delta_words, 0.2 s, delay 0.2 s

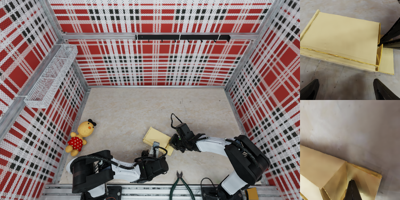R 132 895 357, -44 86 26, 74 51 -43, 0. L 28 871 293, 23 62 75, 96 1 -30, 86. Camera 911, 0 78 62, 100 0 0

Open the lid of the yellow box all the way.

R right 2 down 3 near 4 tipnear 1 tipright 1 L right 4 down 9 away 6 tipaway 5 tipright 1 close 1
